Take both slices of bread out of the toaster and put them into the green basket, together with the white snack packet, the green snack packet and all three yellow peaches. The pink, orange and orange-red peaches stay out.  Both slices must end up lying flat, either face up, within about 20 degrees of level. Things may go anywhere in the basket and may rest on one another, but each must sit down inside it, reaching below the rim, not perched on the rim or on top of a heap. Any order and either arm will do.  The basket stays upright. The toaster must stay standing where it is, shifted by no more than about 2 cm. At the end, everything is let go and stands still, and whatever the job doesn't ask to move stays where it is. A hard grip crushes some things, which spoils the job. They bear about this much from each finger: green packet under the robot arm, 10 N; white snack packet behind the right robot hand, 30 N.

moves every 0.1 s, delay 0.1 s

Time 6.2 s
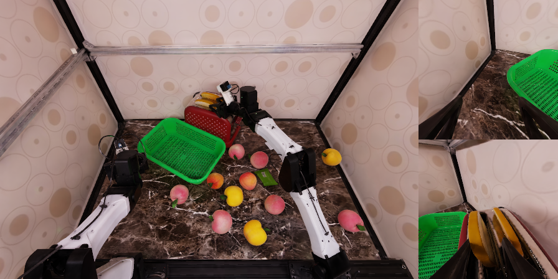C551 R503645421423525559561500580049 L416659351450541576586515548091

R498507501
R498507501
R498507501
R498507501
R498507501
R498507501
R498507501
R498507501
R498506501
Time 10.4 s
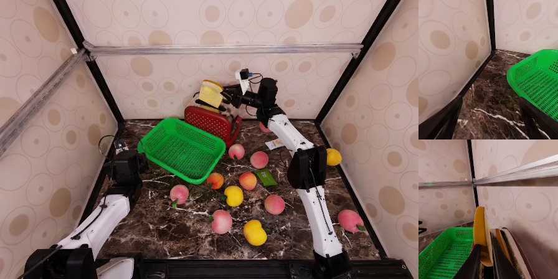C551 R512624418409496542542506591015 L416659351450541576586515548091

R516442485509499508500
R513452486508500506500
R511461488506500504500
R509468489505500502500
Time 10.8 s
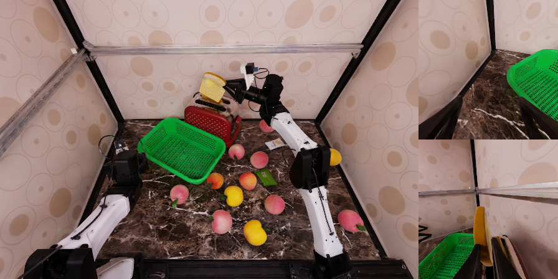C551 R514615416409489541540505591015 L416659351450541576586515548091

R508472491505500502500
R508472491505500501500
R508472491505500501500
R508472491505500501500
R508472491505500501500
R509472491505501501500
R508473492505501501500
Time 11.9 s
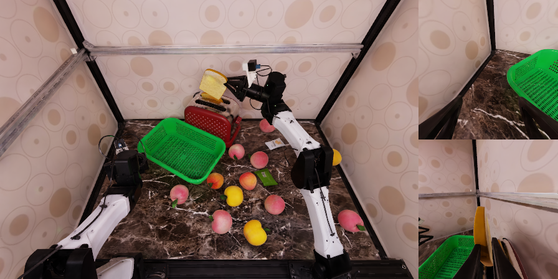C551 R514612415409488540540503592015 L416659351450541576586515548091

R505485495503501501500
R505485495503501501500
R506484495503501501500
R506484495503501501500
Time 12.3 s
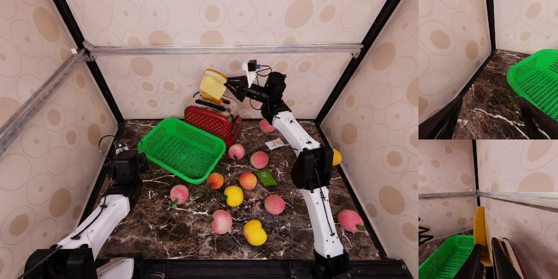C551 R514612415409488540540503592015 L416659351450541576586515548091

R506484495503501501500
R505484495503501501500
R505484495503501501500
R505485496503501501500
R505487497
R505490497
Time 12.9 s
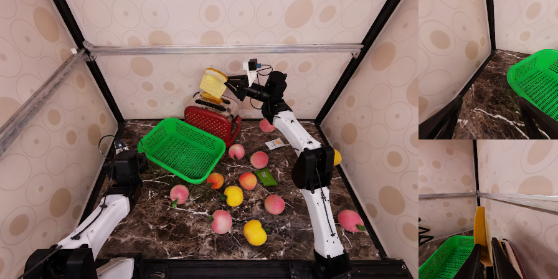C551 R515610415409487540540503592015 L416659351450541576586515548091

R504490497
R504490497
R504489497
R504489497
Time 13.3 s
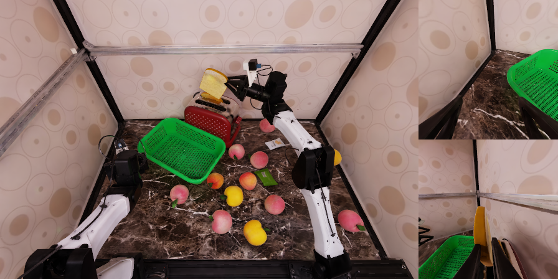C551 R515611415409487540540503592015 L416659351450541576586515548091

R496487485500501501490
R487486473498501502490
R472499463486502506491
R456510458477503510495
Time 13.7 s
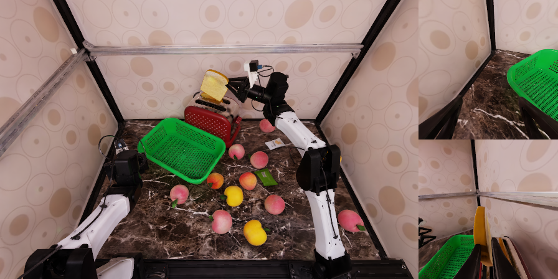C551 R515610411410489542542507591014 L416659351450541576586515548091

R445529459464505514495
R444542466454509516495
R452550476447514517490
R459551482444517517490
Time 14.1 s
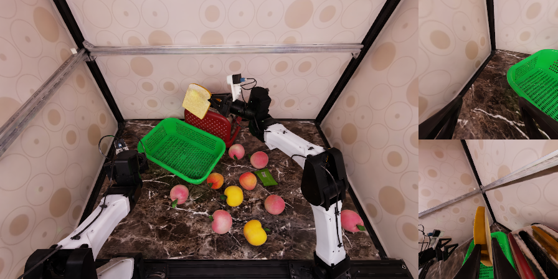C551 R496619395412496546540543581014 L416659351450541576586515548091

R464551485443521517490
R465553485442523517490
R466562487442527516490
R466573488443529515490
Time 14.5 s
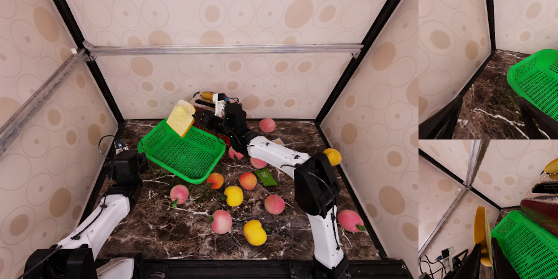C551 R481633387420511559540583538014 L416659351450541576586515548091

R469587496447531513490
R471601502451533510490
R478609507458531507490
R485608509465528504490
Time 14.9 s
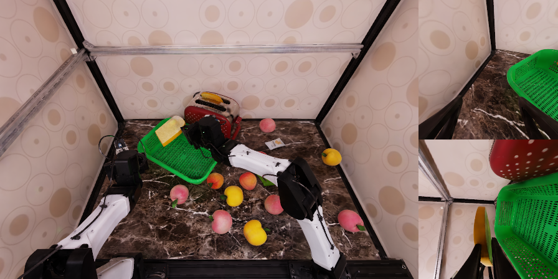C551 R469651383433531567529595485014 L416659351450541576586515548091

R491594510476521502490
R494579511485515501490
R496562509492509500490
R495551507496505499490
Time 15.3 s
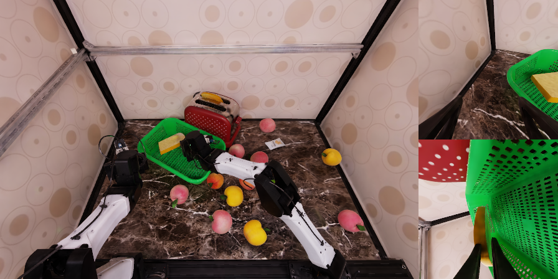C551 R466676385445546570520588458014 L416659351450541576586515548091

R495535504499503499490
R495522504
R496515502
R495514502
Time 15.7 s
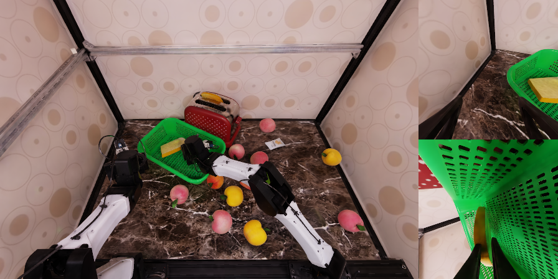C551 R466683386447548570518587455014 L416659351450541576586515548091

R496516501
R496516501
R496518500
R496518500
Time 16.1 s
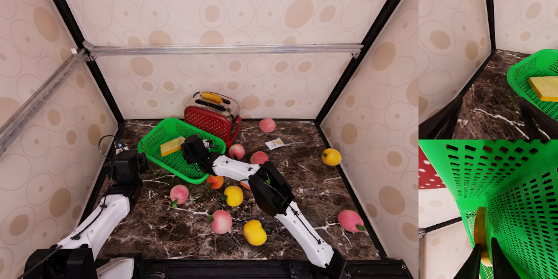C551 R466683387447547571518588455014 L416659351450541576586515548091

R496518500500500498539
R496518500500500498539
R496518500500500498527
R496518500
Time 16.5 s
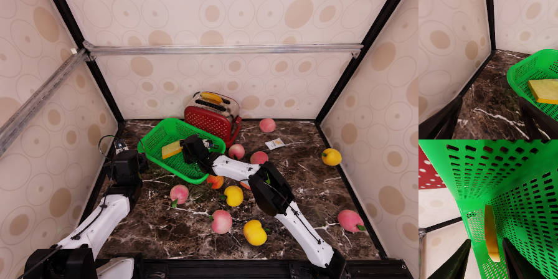C551 R466682387447546571517588456051 L416659351450541576586515548091

R497518500
R497518499
R503505492
R507490486
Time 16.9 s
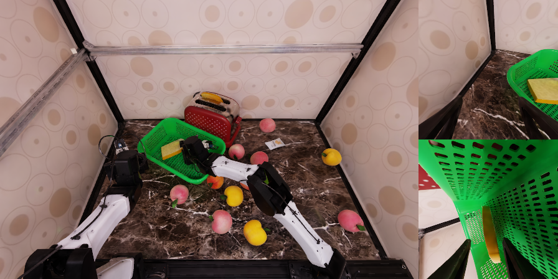C551 R466685387448547571518588455051 L416659351450541576586515548091

R509467484
R509438485
R505405492509495497500
R505392494515490492500
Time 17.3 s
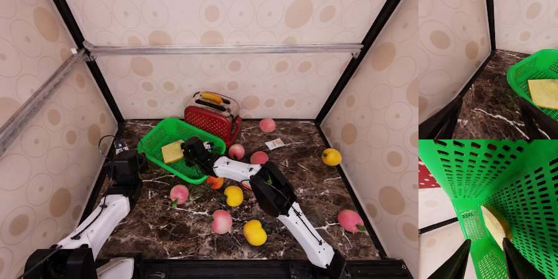C551 R468681384448549570520586454051 L416659351450541576586515548091

R512395503524485483500
R520405510529481476500
R536424522534478469500
R549436533539476464500
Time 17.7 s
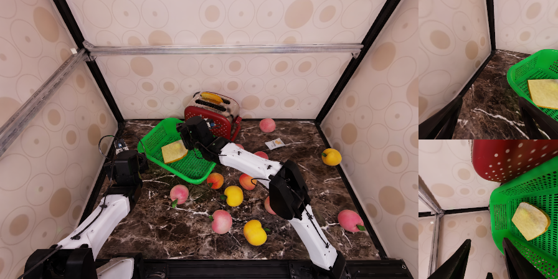C551 R468648385443538573533592479051 L416659351450541576586515548091

R561450544544477461500
R562455547549476459500
R559465545552476459500
R556474543554476459500
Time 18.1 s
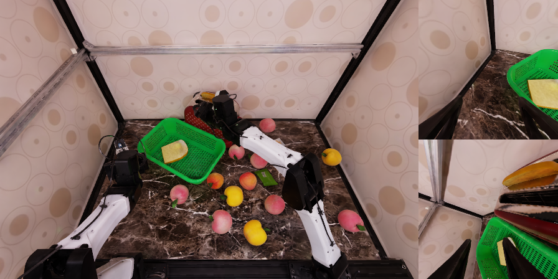C551 R490637403443531576565574519051 L416659351450541576586515548091

R552488540551478462500
R548500538548480465500
R538511533540484470500
R530526530532487474500
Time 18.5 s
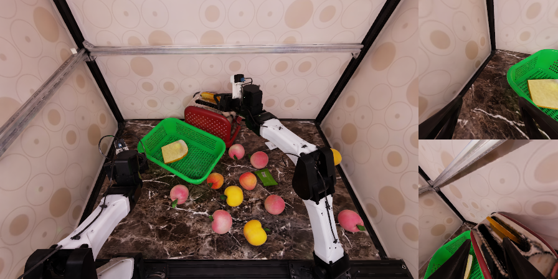C551 R512631418439516578578531555051 L416659351450541576586515548091

R521531524520490481500
R513524517514491488500
R504507508510492493500
R499495502508494497500
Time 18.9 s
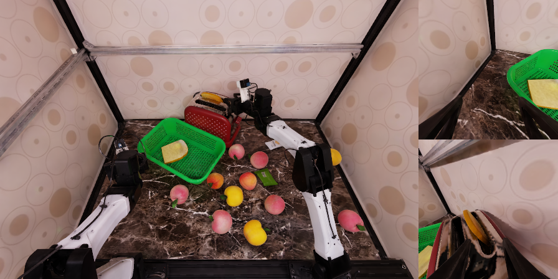C551 R522641427437514577578506563051 L416659351450541576586515548091

R496493499506495498500
R495497498504496499500
R496501498502496499500
R497502499501497499500
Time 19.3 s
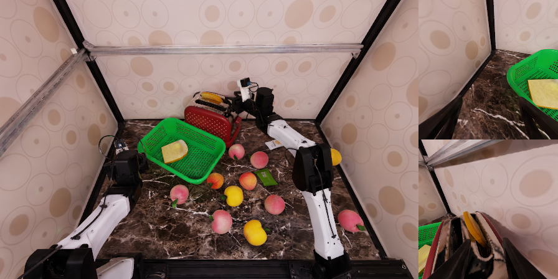C551 R522639428436511576576502565051 L416659351450541576586515548091

R497503499501497499500
R497503499
R498503499
R498503499
R498503499
R498503499
R498503499
R498503500
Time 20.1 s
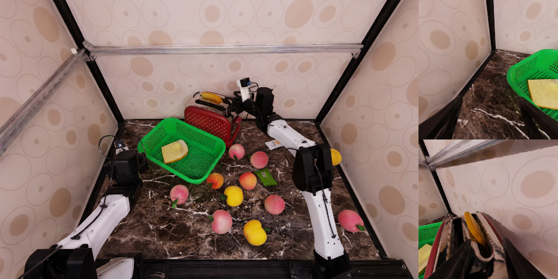C551 R522639428435511575575502566051 L416659351450541576586515548091

R499503500
R500503501
R500503501
R500503501
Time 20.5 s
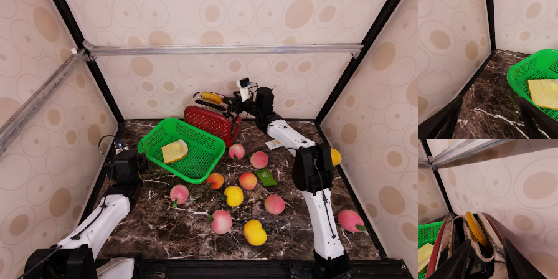C551 R521639427433511574574501567051 L416659351450541576586515548091

R500503501
R500503501
R500503501
R500503501
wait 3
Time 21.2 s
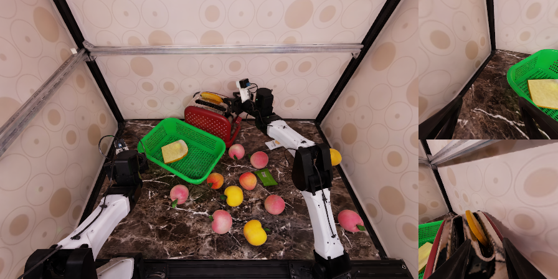C551 R521640427433511574574501567051 L416659351450541576586515548091

R500498500
R494499503
R488501505
R480505509
R474513509
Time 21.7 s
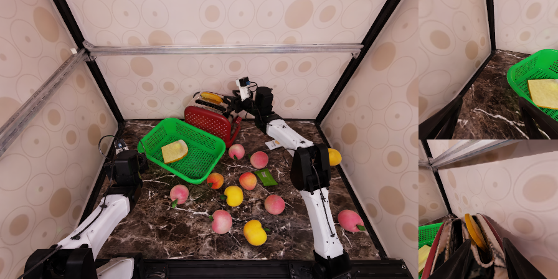C551 R520638429433508574574499567051 L416659351450541576586515548091

R471519507496500499500
R473523506494501498500
R481523505494502498500
R487520505494502498500
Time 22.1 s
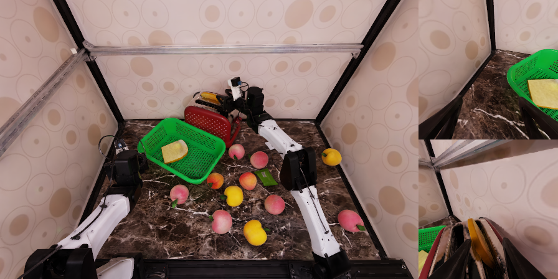C551 R511640432432506573573498569051 L416659351450541576586515548091

R493517503494502498500
R497512502495502499500
R498510500495502499500
R498509499496502499500
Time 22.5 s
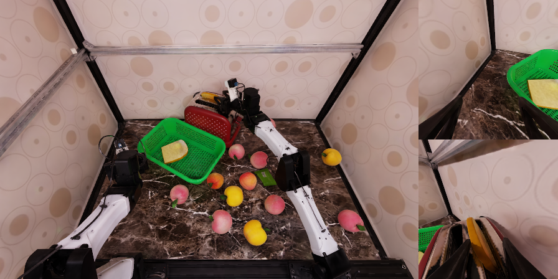C551 R510643433432508573573499568051 L416659351450541576586515548091

R498508499496502499500
R498508499496501499500
R497508499496501499500
R497508499496501499500
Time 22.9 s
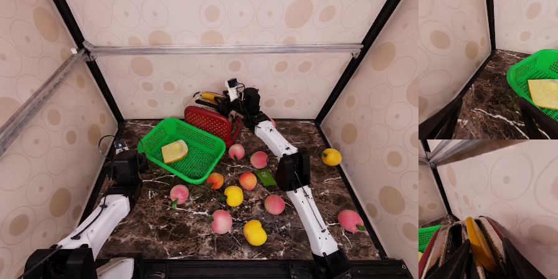C551 R510643434433508573573499568051 L416659351450541576586515548091

R497507499497501499500
R497508499497501499500
R497508499497501499500
R497508499497501499500
R497508499496501499500
R497508499497501499500
R497508499497501499500
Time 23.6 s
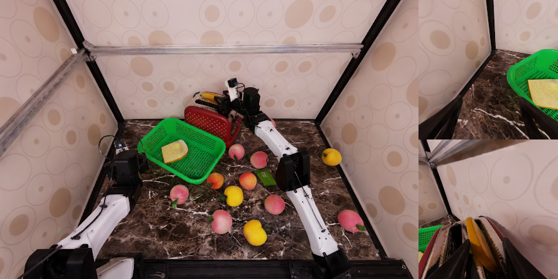C551 R510643434433509573573499568051 L416659351450541576586515548091

R497508499497501499500
R497509499497501499500
R497508499497501499500
R497508499497501499500
R497508499497501499500
R497508499497501499500
R497508499497501499500
R497508499497501499500
R498507499497501500500
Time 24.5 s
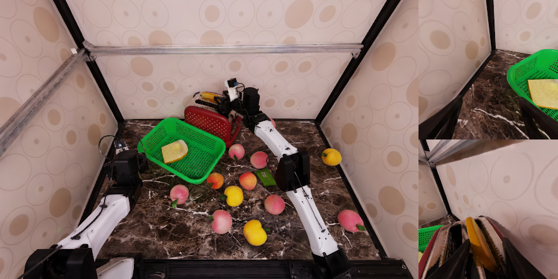C551 R509643433433509574574499567051 L416659351450541576586515548091

R499506499
R501506500498500500495
R501504500498500500495
R501504500498500500491
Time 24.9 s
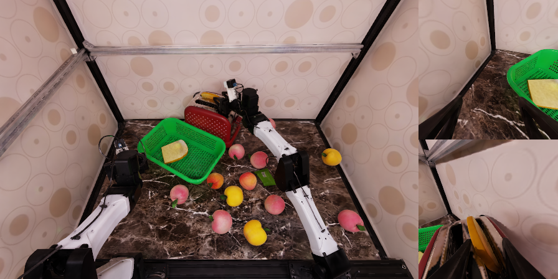C551 R509644433433510574574500567049 L416659351450541576586515548091

R501504500498500500491
R501504500498500500491
R501503500499500500491
R501503500499500500491
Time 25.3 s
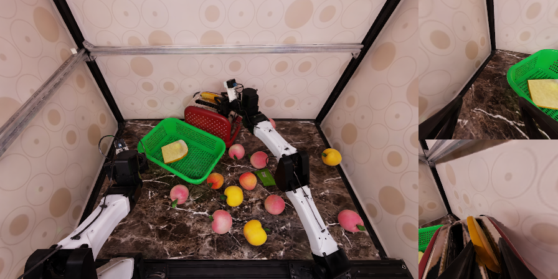C551 R509644433433510574574500567036 L416659351450541576586515548091

R501503500499500500491
R501503500499500500491
R501503500499500500491
R501502500499500500491
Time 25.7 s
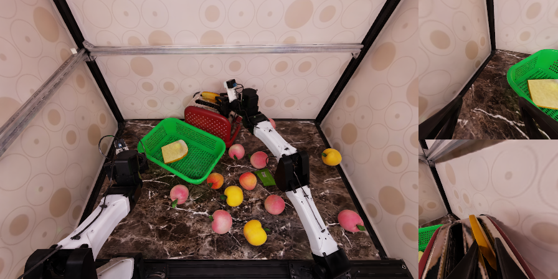C551 R509644433433510574574500567023 L416659351450541576586515548091

R501501500499500500491
R501501500499500500492
R501500500499500500493
R501500500499500500493
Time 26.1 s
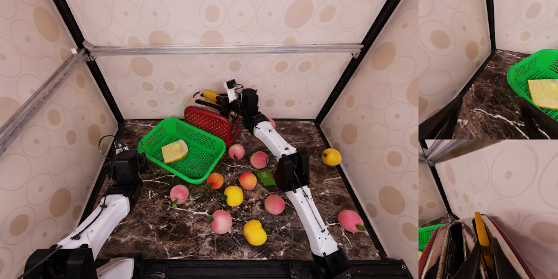C551 R509645433433510574574500567015 L416659351450541576586515548091

R501500499499500500494
R501500499499500500495
R501500500499500500495
R505494497500496502506
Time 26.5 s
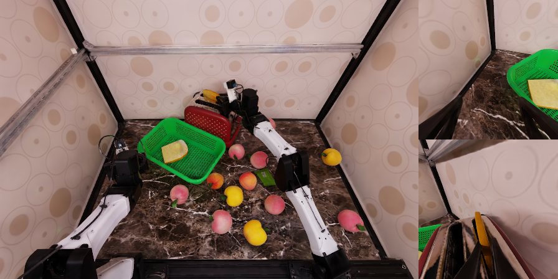C551 R509645433433510574574499567013 L416659351450541576586515548091

R509487495501491503500
R514475493504488507500
R514463490506485509500
R517449488509486512500
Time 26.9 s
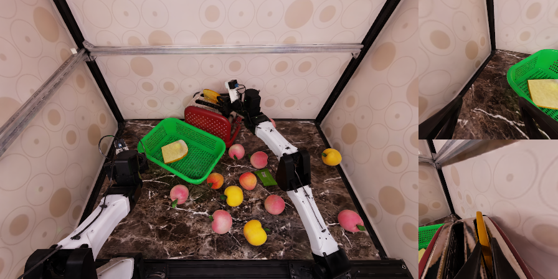C551 R510644433428507569569500572013 L416659351450541576586515548091

R518435487511488514500
R518423486514492516500
R519412485516495516500
R521407483516498515500
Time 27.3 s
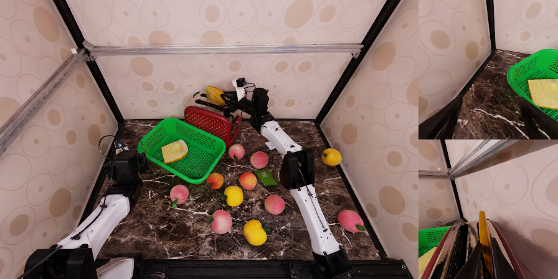C551 R514639432421497562561504579012 L416659351450541576586515548091

R522406482516500514500
R521412482515501513506
R519420484514502511500
R517433486511503509500
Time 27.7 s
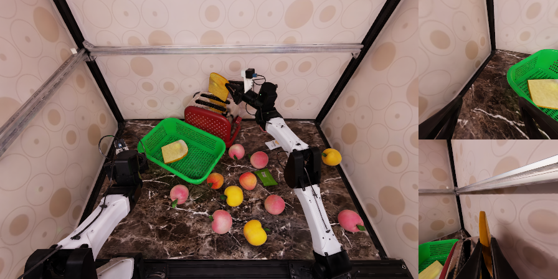C551 R518622429422482560561503579012 L416659351450541576586515548091

R516443489509503508500
R514453491507503506500
R513458492506503505500
R512461492506502504500
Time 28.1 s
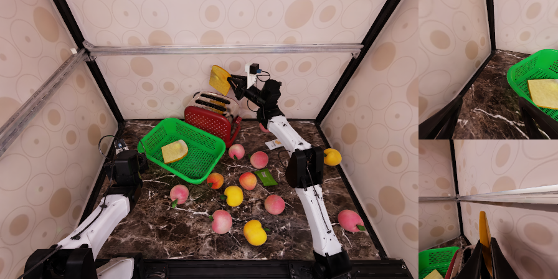C551 R520616428424477560562503579011 L416659351450541576586515548091

R511461491506502504500
R511461491506502504500
R511461491506502503500
R511462491506502503500
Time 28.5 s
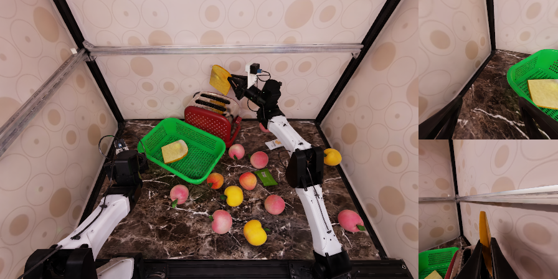C551 R520615429424477561562503578011 L416659351450541576586515548091

R510462491506502503500
R510463491506502503500
R510463491506502503500
R510463491506502503500
R510463491506502503500
R510462491506502503500
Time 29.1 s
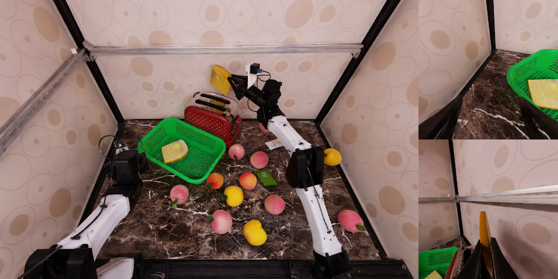C551 R520615429424477561562503578011 L416659351450541576586515548091

R510462491506502503500
R510462491506502503500
R510462491506502503500
R510462491506501503500
R510462491506501503500
R510462491506501503500
R509462491506501503500
R509462491506501503500
R508464491506501503500
R507466491506501503500
R507467491506501503500
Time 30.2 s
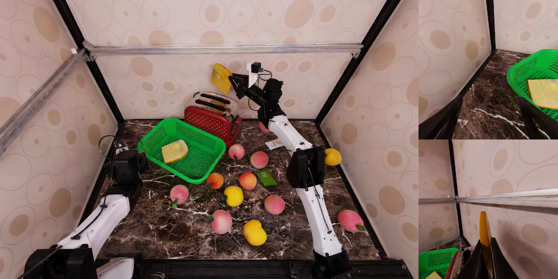C551 R521614428425476561562503578011 L416659351450541576586515548091

R507468492506501503500
R506470492505501502500
R506471493505501502500
R506472493505501502500
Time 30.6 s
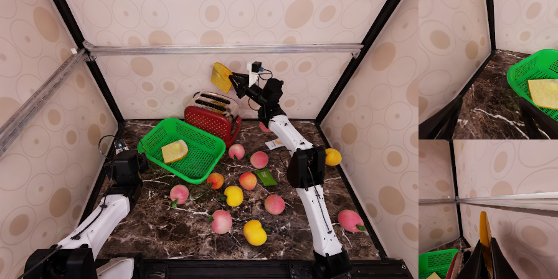C551 R521613428425475561562503578011 L416659351450541576586515548091

R501464481503501503490
R495457469502501504490
R484455451493500508494
R472451438488500513495
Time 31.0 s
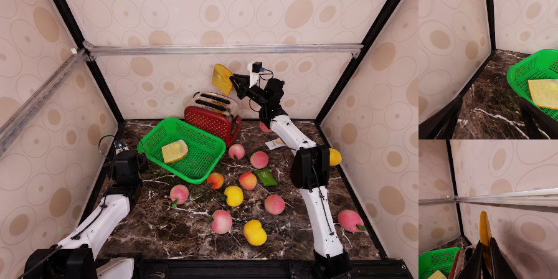C551 R521613425426479563563507577009 L416659351450541576586515548091

R457471434478499518495
R452494440470500522492
R455525457460503524492
R460548471453506525492
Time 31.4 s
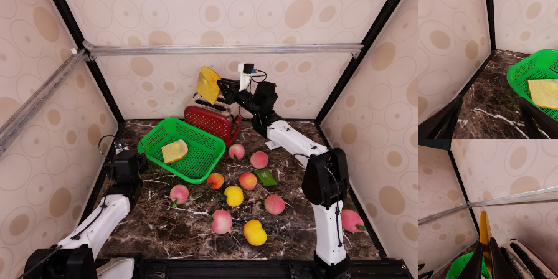C551 R505606404426483565558533575009 L416659351450541576586515548091

R464559481449509525492
R466561483447512524492
R467557483449515524492
R466562483450517522492
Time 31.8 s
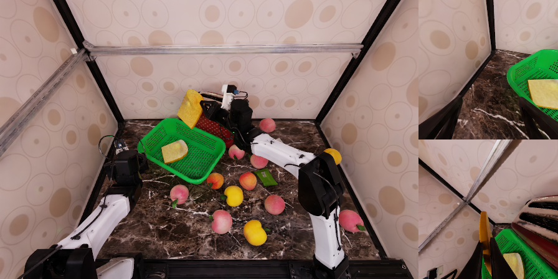C551 R490624394432502573549576544009 L416659351450541576586515548091

R466573486452520520492
R465583490454521517492
R469589494459522514492
R473589496464523511492
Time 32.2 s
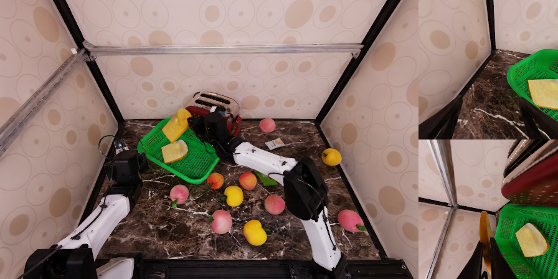C551 R476643388441524577535594498009 L416659351450541576586515548091

R480583500472522509492
R484577503478520507492
R490567506485515505492
R494559509491511503492
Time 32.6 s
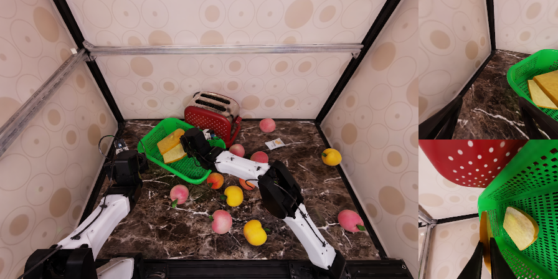C551 R468668387452541577524591466009 L416659351450541576586515548091

R497546509496507502492
R497535508499504501492
R497518507501503502492
R497508506
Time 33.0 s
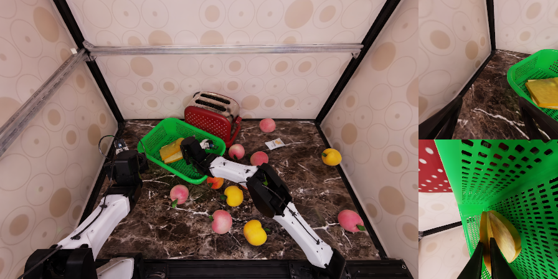C551 R467683388456546577520589459009 L416659351450541576586515548091

R499507504
R499507503
R500507503
R500507503
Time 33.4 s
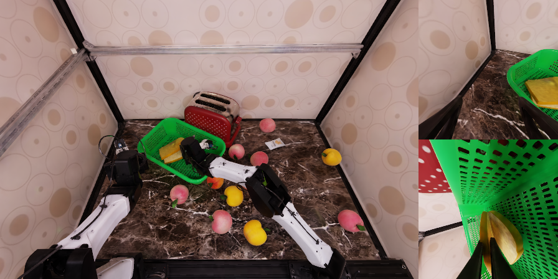C551 R467683389456545578519589459010 L416659351450541576586515548091

R500507503
R500507503
R500508503500501499540
R500507503500501499540
R500506502500501499540
R501503501500501499531
